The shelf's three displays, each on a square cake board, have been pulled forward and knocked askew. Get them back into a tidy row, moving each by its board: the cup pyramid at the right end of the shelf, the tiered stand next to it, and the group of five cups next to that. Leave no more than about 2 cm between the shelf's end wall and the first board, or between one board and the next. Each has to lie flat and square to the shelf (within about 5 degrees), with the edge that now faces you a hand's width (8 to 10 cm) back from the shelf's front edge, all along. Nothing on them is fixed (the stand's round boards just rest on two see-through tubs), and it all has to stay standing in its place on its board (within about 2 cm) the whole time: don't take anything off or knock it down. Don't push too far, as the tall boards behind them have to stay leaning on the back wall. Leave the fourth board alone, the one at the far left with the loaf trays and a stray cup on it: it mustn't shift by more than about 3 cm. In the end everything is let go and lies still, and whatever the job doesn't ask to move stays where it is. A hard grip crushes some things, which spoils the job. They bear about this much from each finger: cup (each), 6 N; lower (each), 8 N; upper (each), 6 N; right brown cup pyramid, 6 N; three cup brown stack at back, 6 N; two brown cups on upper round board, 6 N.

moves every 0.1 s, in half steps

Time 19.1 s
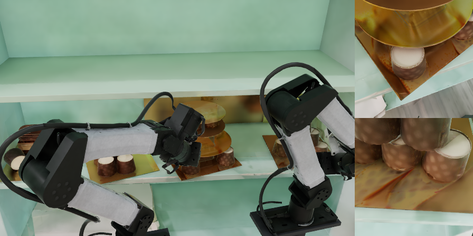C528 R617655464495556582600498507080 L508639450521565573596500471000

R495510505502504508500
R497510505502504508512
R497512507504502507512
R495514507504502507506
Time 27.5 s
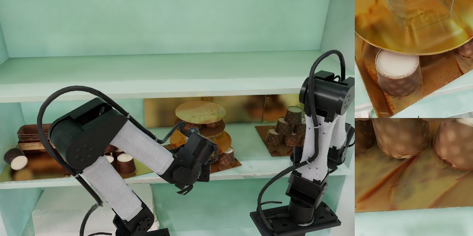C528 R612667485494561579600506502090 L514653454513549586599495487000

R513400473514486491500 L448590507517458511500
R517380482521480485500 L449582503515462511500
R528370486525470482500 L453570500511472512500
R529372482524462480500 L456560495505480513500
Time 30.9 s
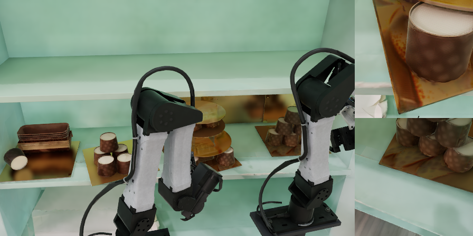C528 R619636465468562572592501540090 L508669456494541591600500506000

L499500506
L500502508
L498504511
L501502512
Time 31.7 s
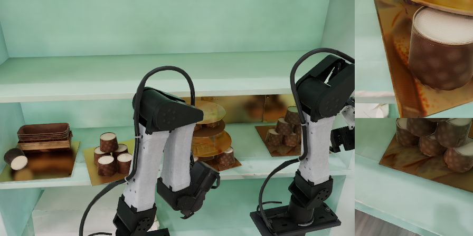C528 R619636465468562572592501540090 L507669458493541591600501507000

L508500519
L508500519
L510498520
L512496520
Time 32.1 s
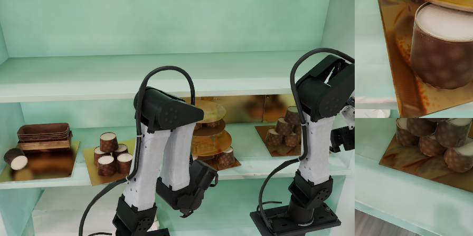C528 R619636465468562572592501540090 L506670460493542591600502507000

L512494520
L512494520
L512494520
L512494520
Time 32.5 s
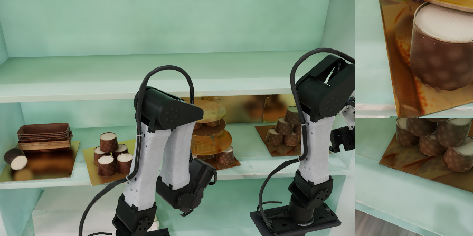C528 R619636465468562572592502540090 L506670461493542590600502506000

L515494521
L513494522
L514494519
L512494520
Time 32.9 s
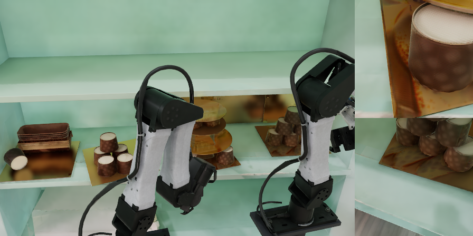C528 R619636465468562572592502540090 L506670463493542590600503506000

L512494520
L513494522
L500500500500500500500
hold
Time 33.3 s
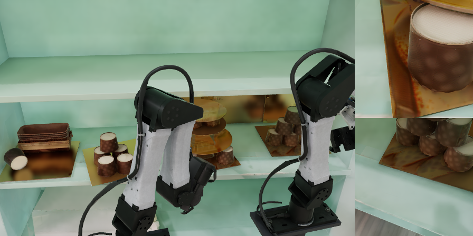C528 R619636465468562572592502540090 L506670463493542590600503506000

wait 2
L494500501
L490500500
L484502499
L482504500
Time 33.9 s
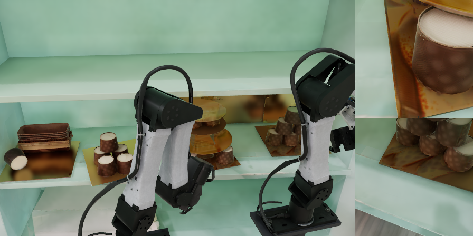C528 R619636465468562572592502540090 L504669463493541591600502507000

L482504500
L481506498
L483506497
L487506497
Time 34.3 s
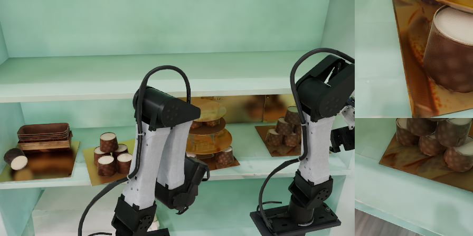C528 R619636465468562572592502540090 L502670463492541591600502507000

L488482484494510501500
L487458470492518500500
L495432475496524493500
L508422488499528486500
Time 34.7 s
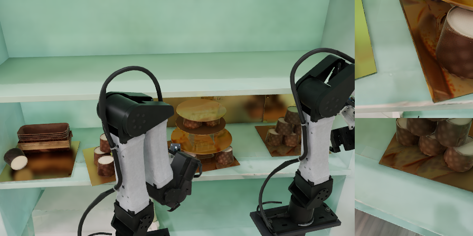C528 R619636465468562572592502540090 L497664458497546589600504501000

L511452496498524490500
L516472499500518492500
L516496497497514497500
L509502496498508498500
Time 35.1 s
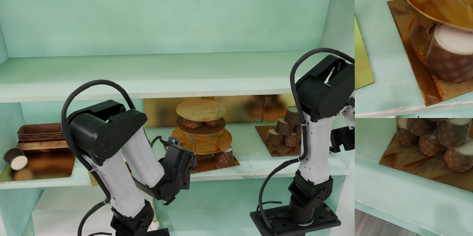C528 R619636465468562572592502540090 L498660458505547588600501494000

L506498499500506498500
L504496499
L502496500
hold
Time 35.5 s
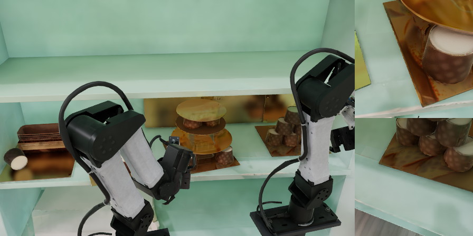C528 R619636465468562572592502540090 L499659458507546588600500492000

hold
hold
hold
hold
L495502515
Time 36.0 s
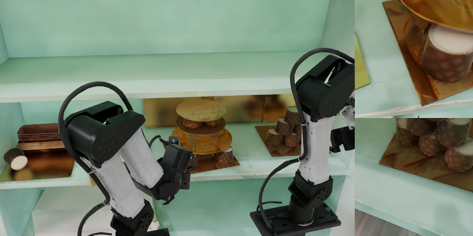C528 R619636465468562572592502540090 L499659458507546588600500492000

L490502531
L485508552500504502500
L486510570500508502500
L500506557500512502500
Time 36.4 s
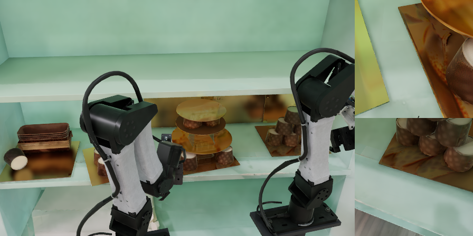C528 R619636465468562572592502540090 L493661466503546589600500496000

L507502564500516500500
L504498577504516499500
L506496566504512499500
L506498568502514500500
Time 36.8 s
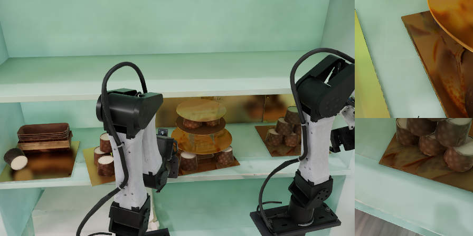C528 R619636465468562572592502540090 L490663475506546588600500493000

L500498576504514499500
L500496567506510499500
L500500569506512499500
L501502571504512499500
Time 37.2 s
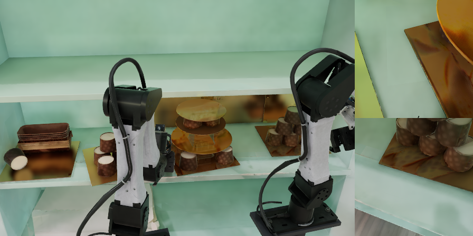C528 R619636465468562572592502540090 L488663484508546589600500490000

L498500568504510499500
L505500560504510499500
L505506552503510497500
L504508548502508498500
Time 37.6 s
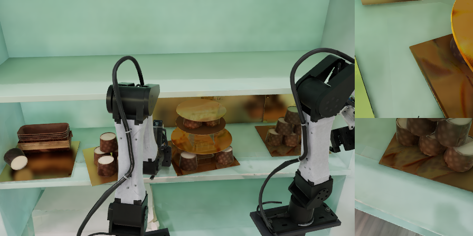C528 R619636465468562572592502540090 L486664492511545589599500488000

L507508541502506500500
L510506539504504499500
L508508529
L507506521
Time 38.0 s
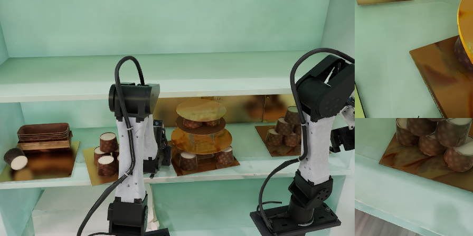C528 R619636465468562572592502540090 L486666495512545588599500487000

L506502519
L506502519
L506506519
L506506517
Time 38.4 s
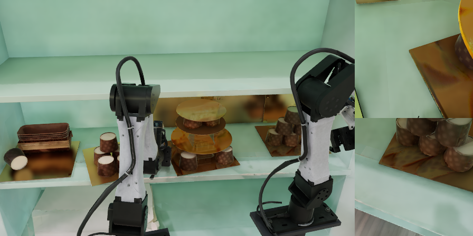C528 R619636465468562572592502540090 L486667496512545588599500487000

L506508517
L506508517
L505510515
L505512515
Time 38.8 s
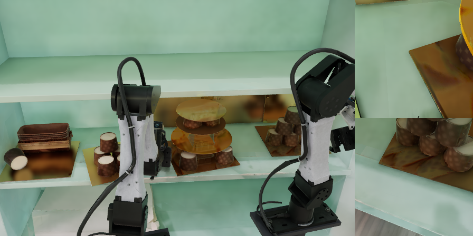C528 R619636465468562572592502540090 L487668496512544589599500487000

L505514513
L504514511
L504514509
L504512509
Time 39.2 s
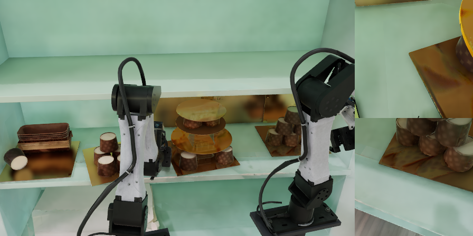C528 R619636465468562572592502540090 L487668497512543590599500487000

L504512509
L504512509
L503512505
L502512500
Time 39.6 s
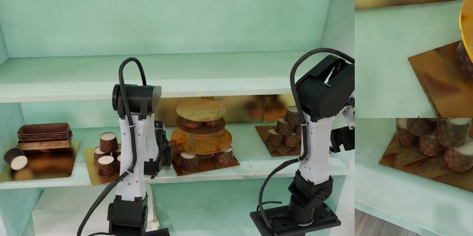C528 R619636465468562572592502540090 L487668498513542590599500486000

L502512498
L501512496
L501512494
L501512494
L501512494
L503512493
L505512495496504501500
L507510496496506501500
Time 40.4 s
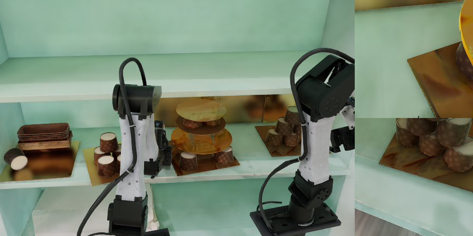C528 R619636465468562572592502540090 L487668499513542590599500486000

L512510498496506501500
L514510497496508499500
L516510497496508499500
L520510496496510499500
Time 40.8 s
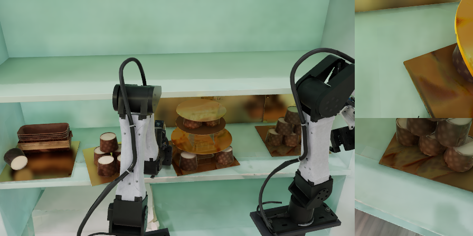C528 R619636465468562572592502540090 L488668500515542590599500484000

L520510498496510499500
L522510497496510501500
L522508497496510501500
L520508496496510501500
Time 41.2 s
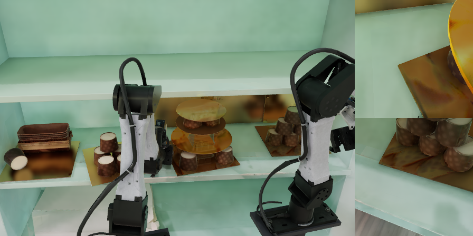C528 R619636465468562572592502540090 L489668500517542589598500481000

L520508496496510499500
L522508497496510499500
L522508497496510499500
L522508497496510501500
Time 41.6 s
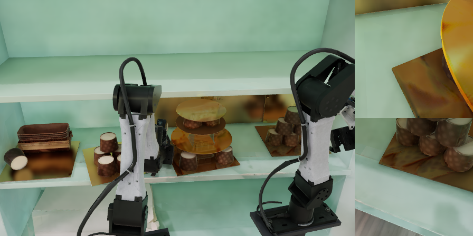C528 R619636465468562572592502540090 L490668501520542589598500479000

L524508497498510500500
L524508499498510498500
L526508499498512498500
L528508498496512499500
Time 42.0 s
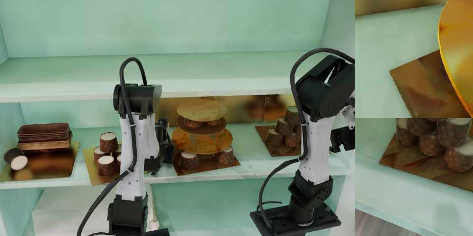C528 R619636465468562572592502540090 L491668502522542588597500476000

L530508496496512501500
L530508496498512500500
L532510495498512498500
L534508495498514498500
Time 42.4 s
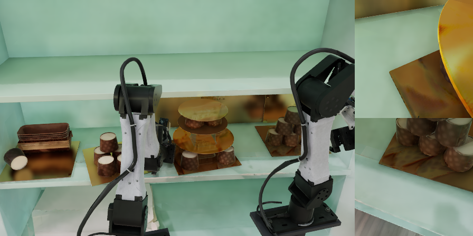C528 R619636465468562572592502540090 L492668503523542588597500474000

L534508495496514499500
L534508495496514499500
L536508494496514499500
L536508494498514498500
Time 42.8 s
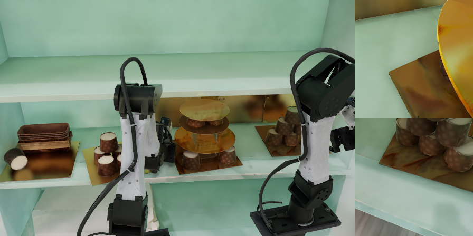C528 R619636465468562572592502540090 L494668504526542587596500472000

L538508494498514498500
L538510494498514500500
L538510494496514501500
L536510494496514499500
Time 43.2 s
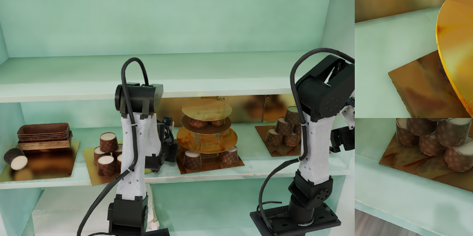C528 R619636465468562572592502540090 L496668505528541587595500469000

L535510493496514499500
L535508493498516498500
L537510492496516499500
L537510492496514499500
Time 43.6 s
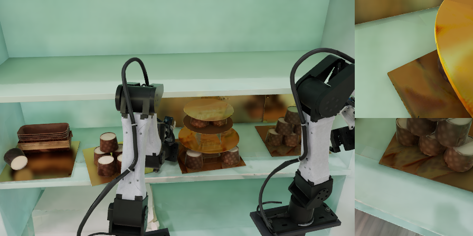C528 R619636465468562572592502540090 L498668506531541585594500465000

L538510494496514499500
L537510492498514498500
L535510493498514498500
L535510493496514501500
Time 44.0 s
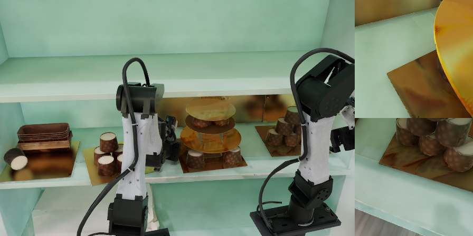C528 R619636465468562572592502540090 L499667507534541585593500463000

L537510492496514501500
L537510492496514501500
L535510493496514499500
L535510493496514499500
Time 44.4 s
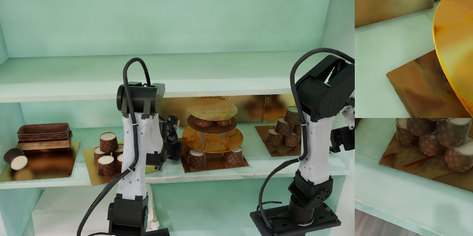C528 R619636465468562572592502540090 L501667508536541584592500460000

L535510493496514499500
L535510493498514498500
L537510492498514498500
L537510492496514499500
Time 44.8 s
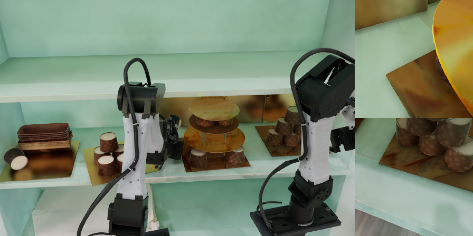C528 R619636465468562572592502540090 L503667509539541582590500457000

L537510490496514501500
L535510491496514501500
L535510491496514499500
L537510492498514498500
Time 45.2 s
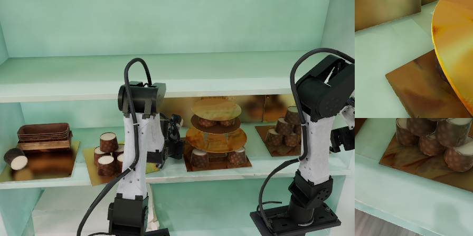C528 R619636465468562572592502540090 L505667509542541581589500454000

L537510492498514498500
L537510490496514501500
L535510491496514501500
L535510491496514499500
